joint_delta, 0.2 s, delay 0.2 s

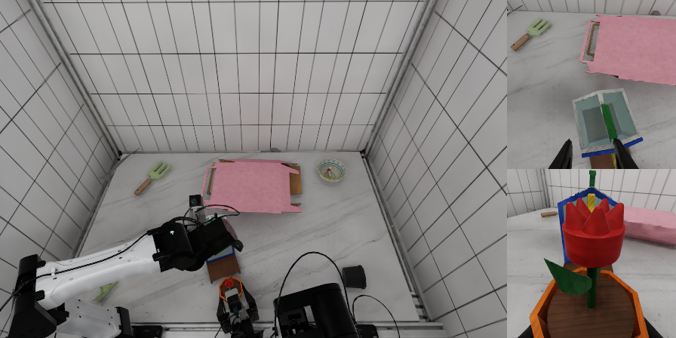R joints 100 111 28 42 77 37, 111 7 70, 93 33 -15, 34 -94 5, 62. L joints -64 81 71 -59 -43 -62, 235 84 220, 73 10 -68, 13 -99 -1, 37. Camera -130 -64 898, 66 1 -75, 0 -100 -1

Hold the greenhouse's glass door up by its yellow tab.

R500500500500500500460 L396620579365478246499
